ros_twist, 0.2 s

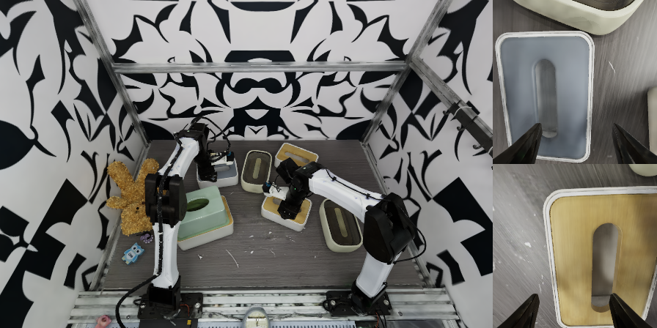R 300 -97 95, 6 10 -99, 89 -46 1, 72. L 474 197 97, 13 -25 -96, -98 -16 -9, 77. Camera -120 70 886, 63 -1 -78, -1 -100 1

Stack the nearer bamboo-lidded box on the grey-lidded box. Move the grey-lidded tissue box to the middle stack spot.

right_twist: {linear: {x: -0.001, y: -0.002, z: 0.001}, angular: {x: 0.00, y: 0.00, z: 0.00}}
right_gripper: {position: 0.073}
left_twist: {linear: {x: 0.000, y: 0.000, z: 0.000}, angular: {x: 0.00, y: 0.00, z: 0.00}}
left_gripper: {position: 0.077}
